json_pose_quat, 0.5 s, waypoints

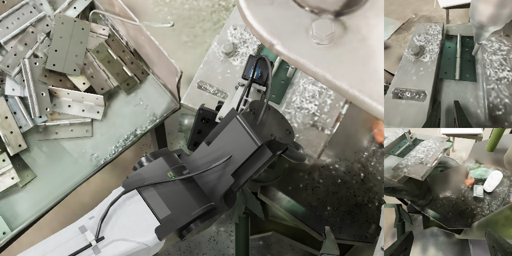R 187 -171 694, 83 3 -56, 4 -100 1, 92. L 339 0 691, 79 -15 -60, -21 -98 -3, 18. Camera 62 27 1297, 37 6 -93, 16 -99 0
{"right": {"position": [0.187, -0.171, 0.694], "rotation": [0.004, -0.883, -0.022, -0.469], "gripper": 0.092}, "left": {"position": [0.339, 0.000, 0.691], "rotation": [0.034, 0.889, -0.099, 0.446], "gripper": 0.018}}

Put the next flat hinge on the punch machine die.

{"left": {"position": [0.291, 0.124, 0.703], "rotation": [-0.051, 0.908, 0.189, 0.370], "gripper": 0.017}}
